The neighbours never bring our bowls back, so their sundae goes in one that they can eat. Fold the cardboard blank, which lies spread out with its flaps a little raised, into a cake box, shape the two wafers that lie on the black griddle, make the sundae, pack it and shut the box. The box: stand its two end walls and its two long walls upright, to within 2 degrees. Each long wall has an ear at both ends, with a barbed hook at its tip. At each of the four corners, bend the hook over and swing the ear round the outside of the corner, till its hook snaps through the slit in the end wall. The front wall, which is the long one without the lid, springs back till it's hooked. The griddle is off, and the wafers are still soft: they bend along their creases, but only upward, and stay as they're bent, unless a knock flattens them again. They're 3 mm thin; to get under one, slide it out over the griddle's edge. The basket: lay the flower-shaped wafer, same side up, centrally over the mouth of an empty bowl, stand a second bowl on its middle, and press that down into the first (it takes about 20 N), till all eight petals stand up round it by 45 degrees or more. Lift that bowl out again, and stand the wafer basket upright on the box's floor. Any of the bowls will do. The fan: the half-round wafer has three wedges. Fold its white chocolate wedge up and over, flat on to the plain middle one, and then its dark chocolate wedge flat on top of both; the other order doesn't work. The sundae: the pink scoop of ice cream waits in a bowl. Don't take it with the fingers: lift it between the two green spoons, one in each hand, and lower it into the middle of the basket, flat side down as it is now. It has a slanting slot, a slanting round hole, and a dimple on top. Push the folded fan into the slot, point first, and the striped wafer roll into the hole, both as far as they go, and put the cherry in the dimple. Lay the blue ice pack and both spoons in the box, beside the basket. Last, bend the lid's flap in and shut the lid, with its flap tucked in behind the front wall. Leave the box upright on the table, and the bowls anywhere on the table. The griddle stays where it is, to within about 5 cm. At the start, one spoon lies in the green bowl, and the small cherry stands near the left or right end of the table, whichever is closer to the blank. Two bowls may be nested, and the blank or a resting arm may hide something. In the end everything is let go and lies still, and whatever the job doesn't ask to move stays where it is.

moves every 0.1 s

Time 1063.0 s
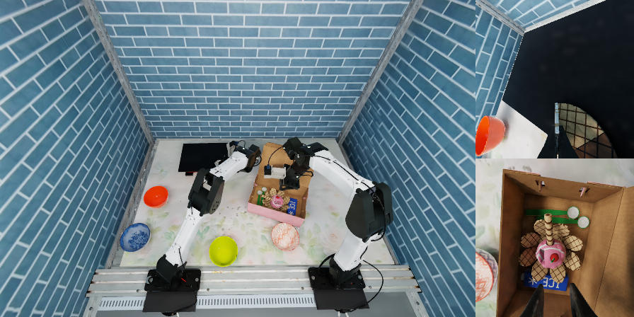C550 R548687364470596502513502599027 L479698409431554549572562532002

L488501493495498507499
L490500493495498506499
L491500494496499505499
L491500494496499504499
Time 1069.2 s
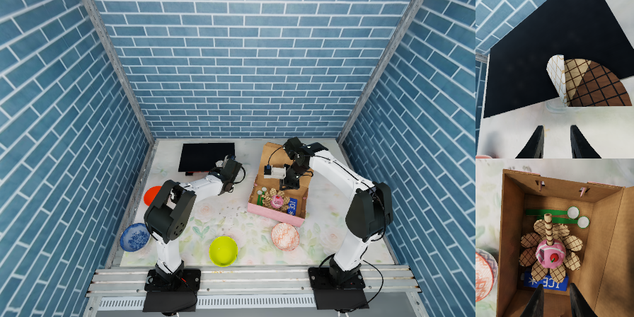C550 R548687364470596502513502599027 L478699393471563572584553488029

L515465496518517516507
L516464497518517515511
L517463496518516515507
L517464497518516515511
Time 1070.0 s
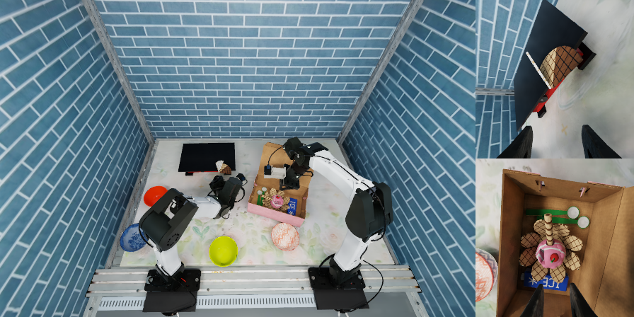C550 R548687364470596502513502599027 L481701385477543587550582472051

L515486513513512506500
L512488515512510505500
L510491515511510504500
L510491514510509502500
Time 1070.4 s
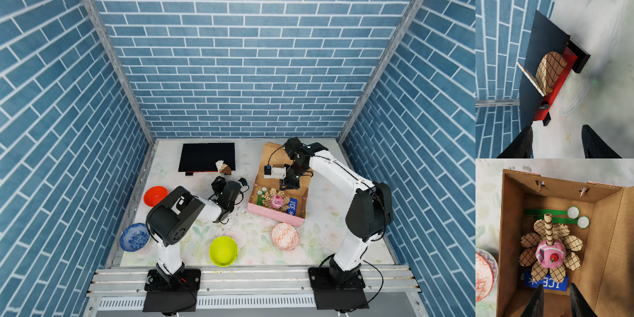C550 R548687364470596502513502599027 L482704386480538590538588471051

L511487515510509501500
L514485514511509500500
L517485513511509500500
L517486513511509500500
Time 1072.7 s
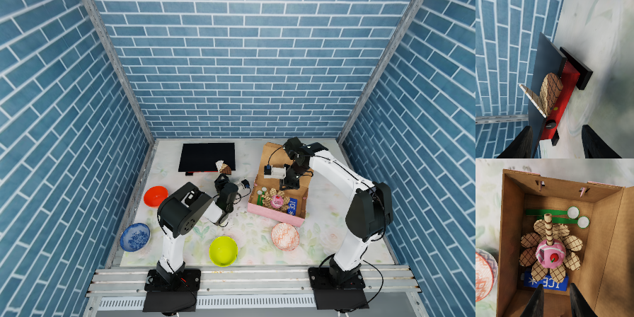C550 R548687364470596502513502599027 L486704391488528595529593477051

L503492502502501498500
L502493502
L502493502
L502494501
L502493501
L502493501
L502493501
L504473505503504501500
L506452508504508504500
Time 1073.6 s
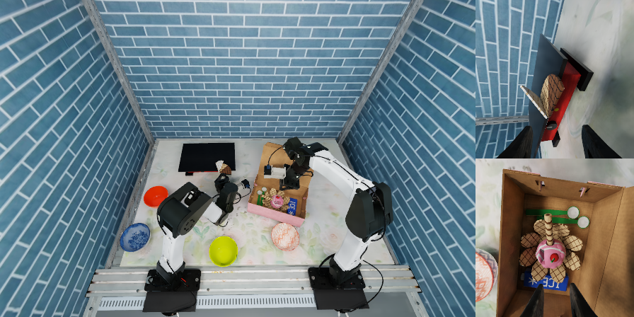C550 R548687364470596502513502599027 L486703391490528596527593476051

L505441508504511507500
L505438508503512509500
L504453512500513512500
L502468516497513515500
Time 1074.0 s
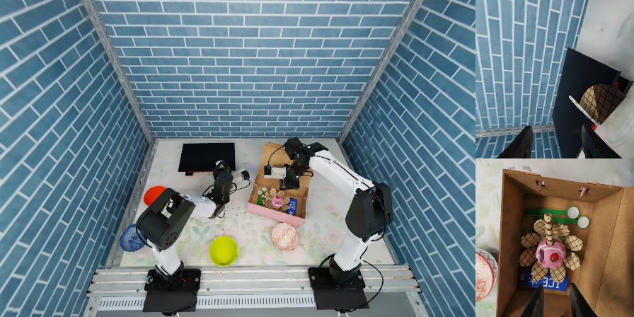C550 R548687364470596502513502599027 L486684395497522598520596479051

L500486524494513516500
L499495529494513515500
L501496531495512513500
L504499532496511511500
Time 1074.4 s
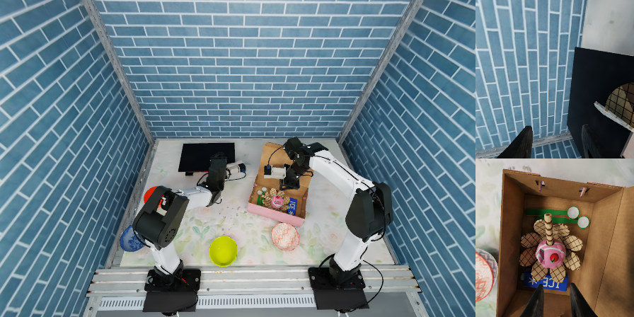C550 R548687364470596502513502599027 L483680404502524597506597475051

L507506528495509508500
L508508524496507506500
L508507523497505503500
L508506523498504502500
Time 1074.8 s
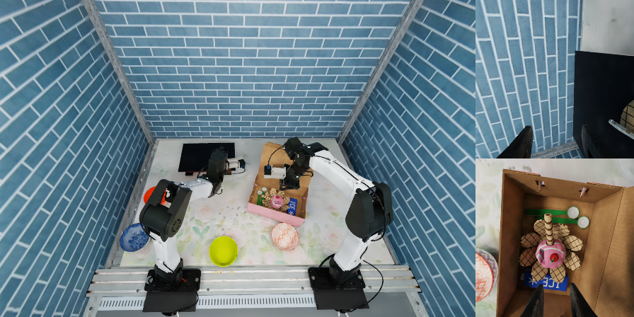C550 R548687364470596502513502599027 L484681412506527596500596473051

L506504516498503501500
L505503509
L503509501
L502516499498501501500
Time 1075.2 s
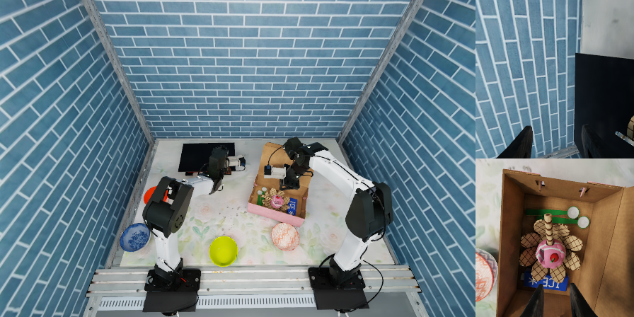C550 R548687364470596502513502599027 L484682415507528596499596472051

L502519499
L502520498
L507514500500501500500
L513506502
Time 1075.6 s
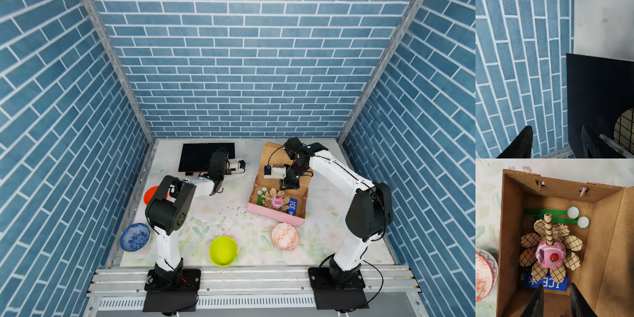C550 R548687364470596502513502599027 L484687415507530595498595470051

L516503504503501499500
L514502505503500498500
L515501506504500498500
L512501506503500498500
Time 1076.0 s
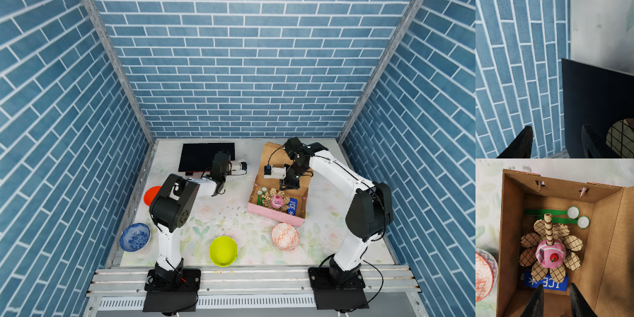C550 R548687364470596502513502599027 L487690415507530595497595470051

L511501506503500497500
L511502505503500497500
L510504503502499498500
L509507502
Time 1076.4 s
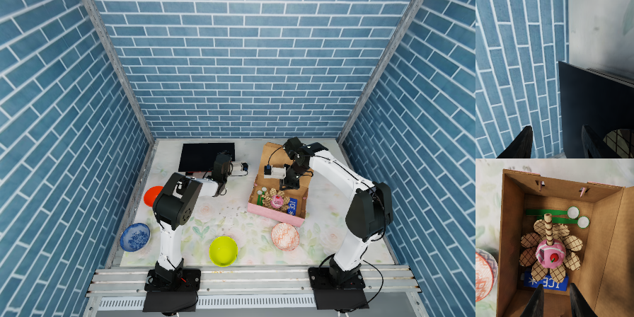C550 R548687364470596502513502599027 L488693416507530595497595470051

L507508501
L506509501
L506511500501500498500
L506513499
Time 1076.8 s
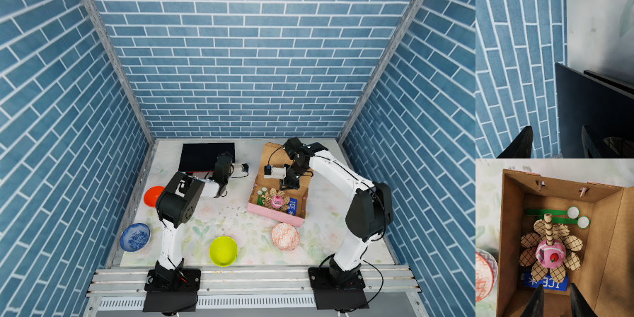C550 R548687364470596502513502599027 L489695417507529595498596471051

L505511498
L505508498
L502507498499500499500
L499508499
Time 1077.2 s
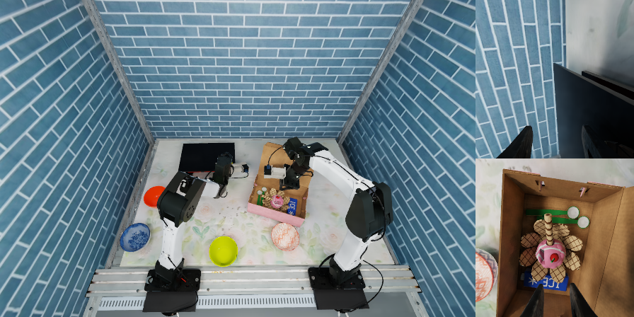C550 R548687364470596502513502599027 L489696417507529595498596471051

L499508499
L501508498
L506490499501500499500
L509472499503500497500
L509465499502500497500
L506457500503500497500
L505459492503499496500
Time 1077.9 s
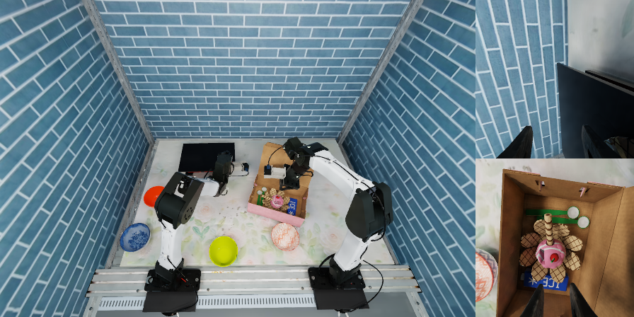C550 R548687364470596502513502599027 L489692417507529595498596471051

L503470483501498496500
L502483471500497493500
L501494461500496491500
L500499457501494490500
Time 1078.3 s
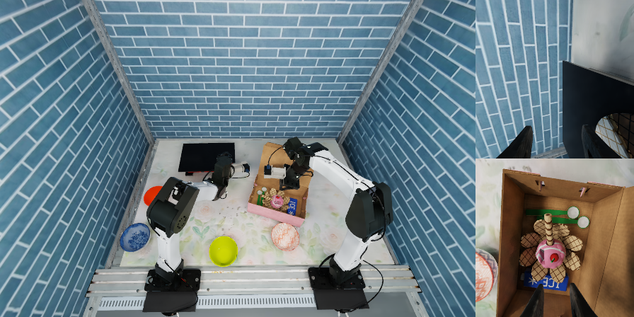C550 R548687364470596502513502599027 L489689408506530595502595470051

L500494458503493488500
L500487460505492487500
L499483461507492485500
L498492468506491486500
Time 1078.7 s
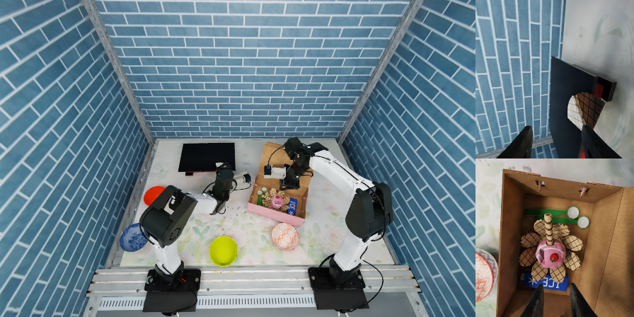C550 R548687364470596502513502599027 L490691394504530595511595470051

L498502475504491487500
L498503486503493490500
L499505494504494491500
L500508500504494492500
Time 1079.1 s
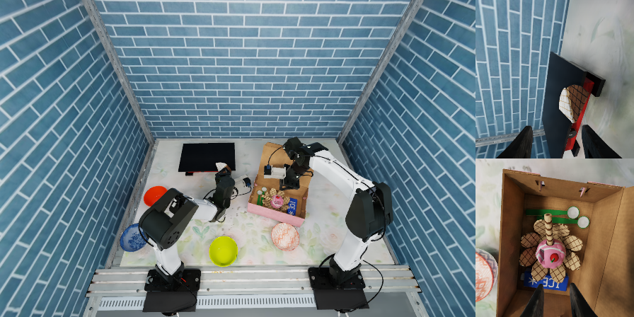C550 R548687364470596502513502599027 L489693390501528596518594472051

L502514503503495492500
L502517503502496493500
L503510502503497494500
L502505502503497495500
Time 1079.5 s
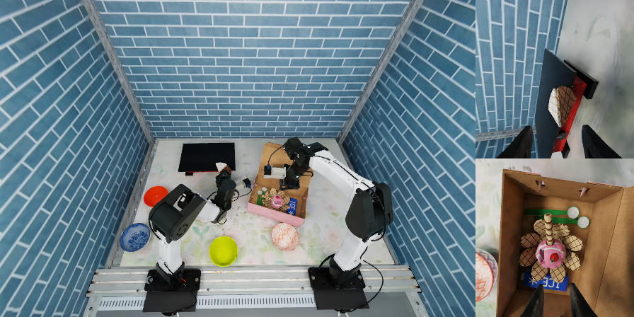C550 R548687364470596502513502599027 L489698391499527596524594474051

L501503502503498495500
L500505502502498496500
L500507502501498497500
L500508501501499497500
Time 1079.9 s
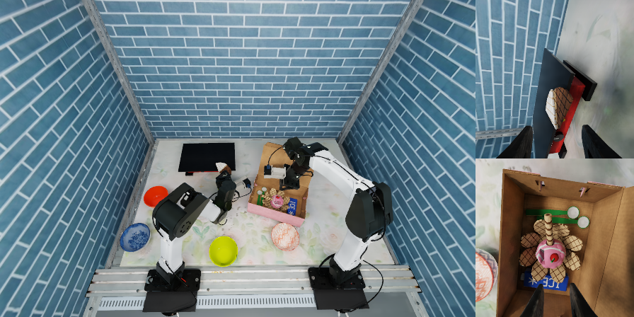C550 R548687364470596502513502599027 L489700392498527596526593475051

L500507501501499497500
L500504501501499497500
L500502500
hold
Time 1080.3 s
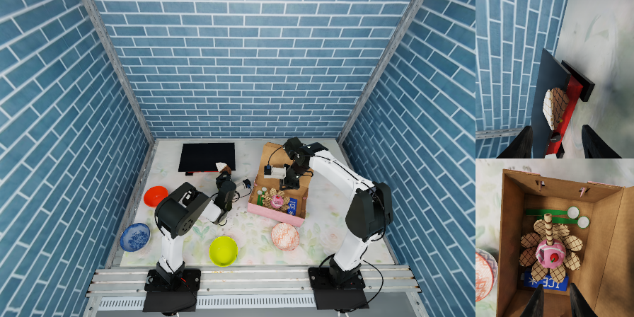C550 R548687364470596502513502599027 L489701392498526596526593475051

hold
hold
hold
hold
L500502500
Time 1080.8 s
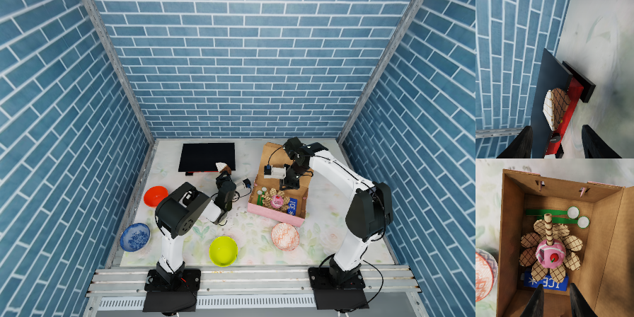C550 R548687364470596502513502599027 L489701392499526597528593476051

L500502500
L500502499
hold
hold
